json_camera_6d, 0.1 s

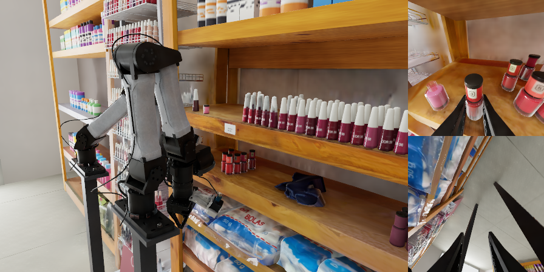R -62 248 865, -2 92 40, -28 38 -88, 44. L 2 94 1122, 59 -13 79, 80 16 -57, 28. Camera 379, 0 -97 -23
{"right": {"position": [-0.062, 0.248, 0.865], "rotation": [0.960, 0.130, -0.247, -0.278, 0.380, -0.882], "gripper": 0.044}, "left": {"position": [0.002, 0.094, 1.122], "rotation": [0.053, -0.979, -0.195, 0.803, 0.158, -0.575], "gripper": 0.028}}

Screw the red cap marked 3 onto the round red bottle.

{"right": {"position": [-0.035, 0.253, 0.873], "rotation": [0.978, -0.095, -0.185, -0.128, 0.426, -0.896], "gripper": 0.050}, "left": {"position": [0.008, 0.097, 1.119], "rotation": [0.044, -0.981, -0.188, 0.787, 0.150, -0.598], "gripper": 0.047}}
